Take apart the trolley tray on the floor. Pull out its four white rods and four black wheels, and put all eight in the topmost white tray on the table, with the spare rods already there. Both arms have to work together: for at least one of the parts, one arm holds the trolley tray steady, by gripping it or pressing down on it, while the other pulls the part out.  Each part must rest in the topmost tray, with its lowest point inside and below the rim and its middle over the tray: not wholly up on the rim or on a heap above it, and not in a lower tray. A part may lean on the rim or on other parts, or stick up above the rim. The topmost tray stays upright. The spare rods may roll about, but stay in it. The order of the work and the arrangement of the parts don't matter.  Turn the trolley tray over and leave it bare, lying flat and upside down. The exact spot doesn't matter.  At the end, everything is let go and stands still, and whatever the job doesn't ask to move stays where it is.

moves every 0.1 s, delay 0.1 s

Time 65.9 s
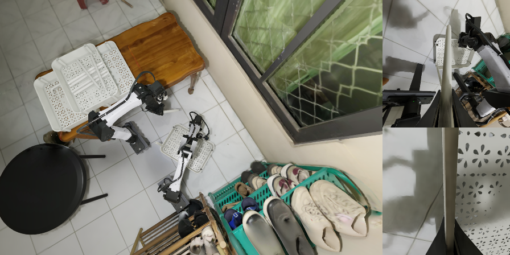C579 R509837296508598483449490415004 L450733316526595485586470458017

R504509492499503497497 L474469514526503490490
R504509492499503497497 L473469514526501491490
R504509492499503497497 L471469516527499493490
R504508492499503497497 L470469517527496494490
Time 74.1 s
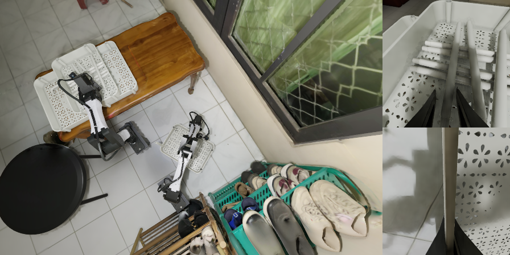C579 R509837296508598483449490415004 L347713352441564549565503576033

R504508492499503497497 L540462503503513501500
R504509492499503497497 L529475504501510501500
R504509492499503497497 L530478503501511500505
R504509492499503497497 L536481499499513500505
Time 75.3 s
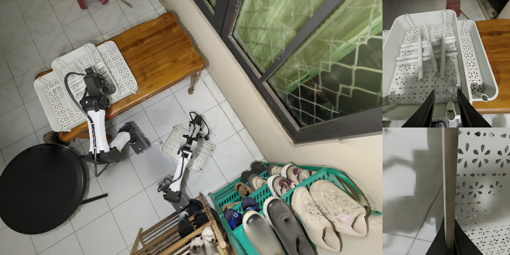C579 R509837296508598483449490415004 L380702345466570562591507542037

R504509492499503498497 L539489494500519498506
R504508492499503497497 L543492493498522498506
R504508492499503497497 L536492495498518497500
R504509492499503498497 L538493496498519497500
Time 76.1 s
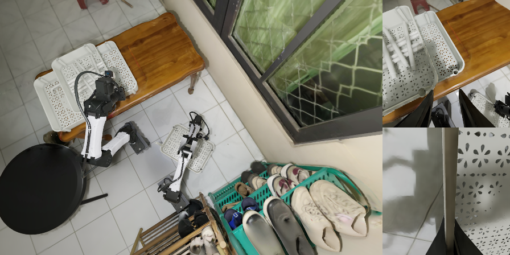C579 R509837296508598483449490415004 L400702341489575565599508507043

R504509492499503497497 L534499495495517497500
R504509492499503498497 L531508492490514496505
R504508492499503498497 L529517486485512497505
R504508492499503497497 L533524485482512496500
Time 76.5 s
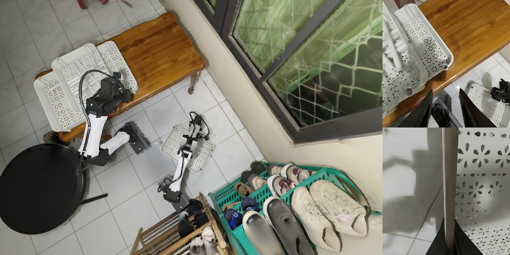C579 R509837296508598483449490415004 L408706337499583556599508491047

R504509492499503497497 L534528488481510495500
R504509492499503498497 L527522491485506494500
R504509492499503498497 L528525489483505495500
R504509492499503497497 L530531486481506496500
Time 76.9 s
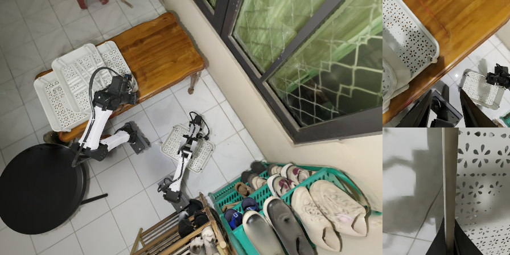C579 R509837296508598483449490415004 L416713336504591541598504482047

R504508492499503497497 L528530486482506496500
R504508492499503497497 L529532483481505497505
R504509492499503498497 L531533481480505497505
R504509492499503497497 L529532480481505497500
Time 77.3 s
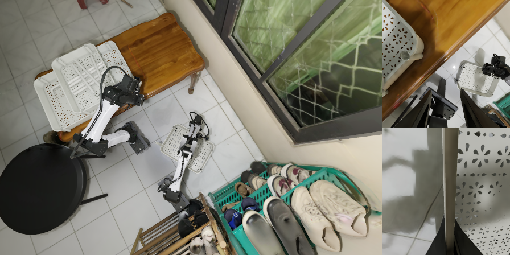C579 R509837296508598483449490415004 L424723333507597525597499475051

R504508492499503497497 L528533478480504498500
R504509492499503497497 L529532476480505499500
R504509492499503498497 L528530476481504499500
R504508492499503497497 L526531473481504500500
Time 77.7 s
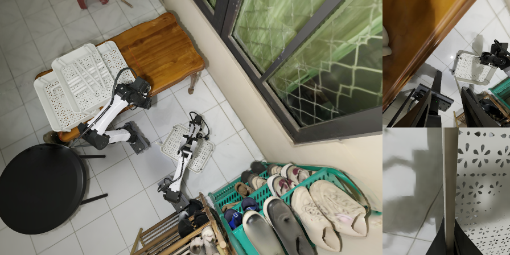C579 R509837296508598483449490415004 L431733327506600506595496470051

R504509492499503497497 L526531470481503500500
R504509492499503498497 L524530470481503501500
R504508492499503498497 L522530467481502502505
R504508492499503497497 L520530465481502503505
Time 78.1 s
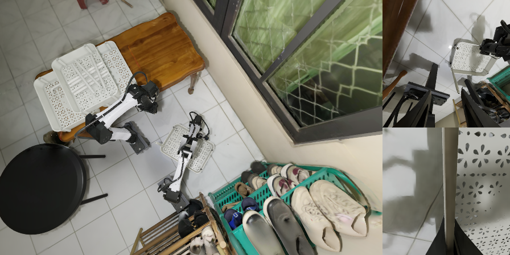C579 R509837296508598483449490415004 L437742320503599489594493466053

R504509492499503497497 L518528464481502503500
R504509492499503497497 L516528462481502505500
R504509492499503498497 L514528460481502505500
R504508492499503498497 L512527459481501506500
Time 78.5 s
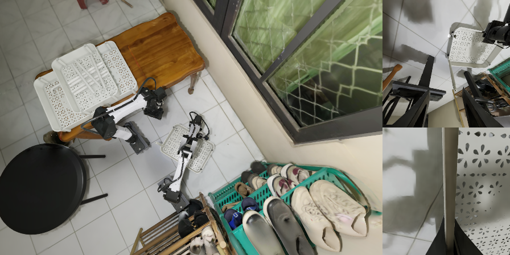C579 R509837296508598483449490415004 L442752311496596473592493462055

R504509492499503497497 L508526458481500507500
R504509492499503497497 L506526456482500508500
R504509492499503498497 L504526455482500509500
R504509492499503498497 L500525454483500510506
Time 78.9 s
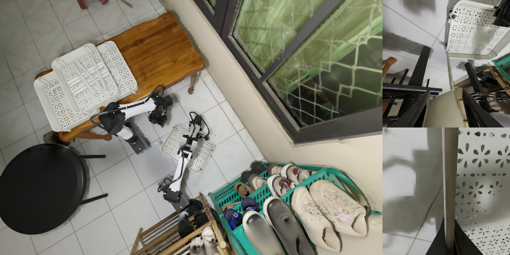C579 R509837296508598483449490415004 L443761300487590459591495460055

R504508492499503497497 L497524454484499511506
R504508492499503497497 L495523453485499511500
R504509492499503498497 L496516464488498509500
R504509492499503498497 L494515467490497508500
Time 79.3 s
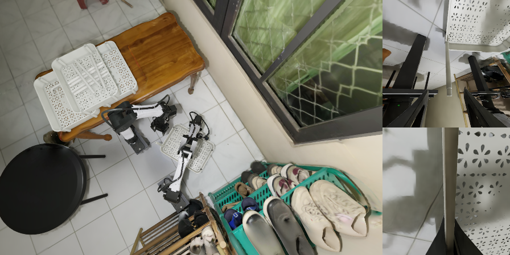C579 R509837296508598483449490415004 L442769288477583449590499457061

R504509492499503497497 L493516469492497506500
R504508492499503497497 L490517468492497507500
R504508492499503498497 L490514470492497508500
R504508492499503498497 L493510476493497506500
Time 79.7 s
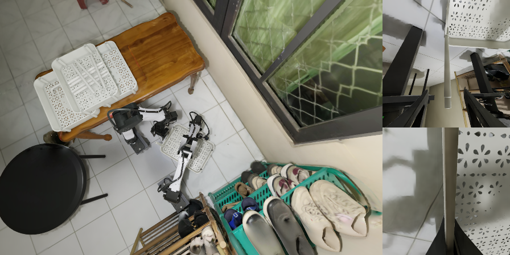C579 R509837296508598483449490415004 L440775282474580446590500457061

R504509492499503497497 L494508480494497505500
R504509492499503497497 L494507482495497504500
R504509492499503498497 L494507483495498504500
R504509492499503497497 L494506483496498504500
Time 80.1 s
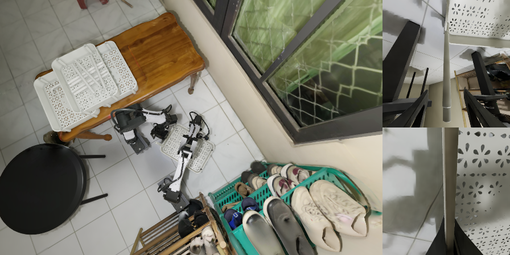C579 R509837296508598483449490415004 L439778279474579444591500458061

R504509492499503497497 L494506484496498504500
R504508492499503498497 L493505484496498504500
R504509492499503498497 L493506485496498504500
R504509492499503497497 L494504486496498504500
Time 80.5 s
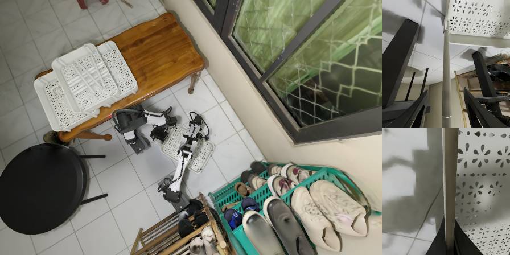C579 R509837296508598483449490415004 L438780277474579444591500458061

R504509492499503497497 L495502488496498504500
R504509492499503498497 L496500489496498504500
R504508492499503498497 L497500490496498504500
R504508492499503497497 L497500490496498504500
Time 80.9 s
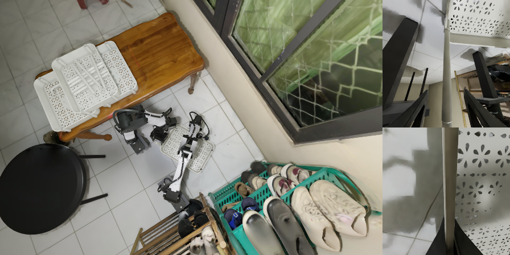C579 R509837296508598483449490415004 L438780276474579444591501458061

R504509492499503497497 L497500491496499503500
R504508492499503498497 L497499491496499503500
R504508492499503498497 L497499491496499503500
R504509492499503497497 L497499491496499503500
R504509492499503497497 L497499491496499503500
R504509492499503498497 L497499491496499503500
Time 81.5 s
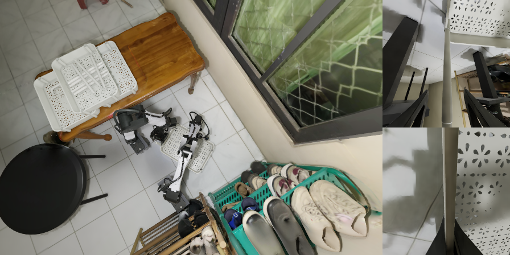C579 R509837296508598483449490415004 L438781275473578443591501458061

R504509492499503498497 L498499492497499502500
R504508492499503497497 L498499495
R504508492499503497497 L498499497
R504509492499503498497 L498499498
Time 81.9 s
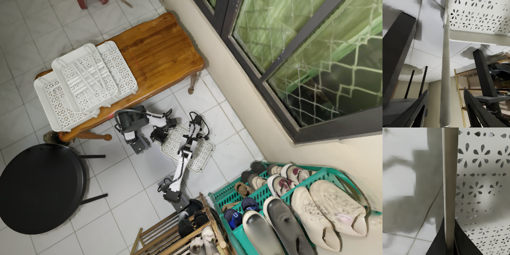C579 R509837296508598483449490415004 L437780274473577442591501459061

R504509492499503498497 L498500498
R504508492499503497497 L498500498
R504508492499503497497 L498500499
R504508492499503498497 L498500499
R504508492499503498497 L498500499
R504508492499503497497 L498500499
R504509492499503497497 L498500499
R504509492499503498497 L498500499
R504509492499503498497 L498500499
R504509492499503497497
R504508492499503497497
R504509492499503498497
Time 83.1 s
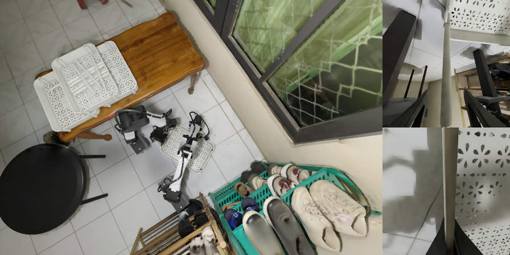C579 R509837296508598483449490415004 L437780274472576441591502459061

R504509492499503498497
R504508492499503497497 L499500497500500500487
R504508492499503497497 L498500494500500500487
R504509492499503498497 L499500495500500500460
R504509492499503498497 L502500499500499499460
